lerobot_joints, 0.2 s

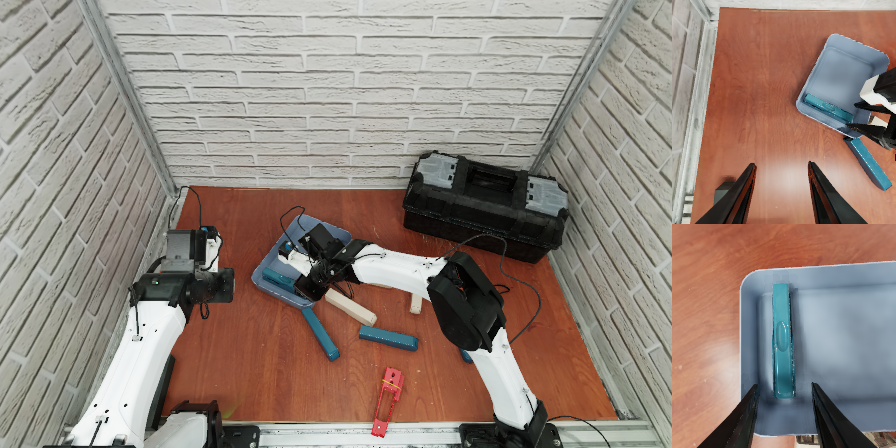R joints 49 129 99 -28 -6 -9, 349 126 60, 25 47 -85, 87 -50 -2, 52. L joints 0 60 52 -47 0 0, 277 302 189, 57 -1 -82, -1 -100 0, 52. Camera -137 61 877, 64 -2 -77, -1 -100 1
{"right_j1.pos": 49.2, "right_j2.pos": 128.9, "right_j3.pos": 98.6, "right_j4.pos": -28.3, "right_j5.pos": -6.5, "right_j6.pos": -9.4, "right_grip.pos": 56, "left_j1.pos": 0.0, "left_j2.pos": 59.8, "left_j3.pos": 52.3, "left_j4.pos": -47.4, "left_j5.pos": 0.3, "left_j6.pos": 0.1, "left_grip.pos": 57}

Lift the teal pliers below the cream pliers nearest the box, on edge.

{"right_j1.pos": 55.4, "right_j2.pos": 120.0, "right_j3.pos": 101.3, "right_j4.pos": -51.5, "right_j5.pos": 4.5, "right_j6.pos": 13.0, "right_grip.pos": 58, "left_j1.pos": 0.0, "left_j2.pos": 59.8, "left_j3.pos": 52.3, "left_j4.pos": -47.4, "left_j5.pos": 0.3, "left_j6.pos": 0.1, "left_grip.pos": 57}
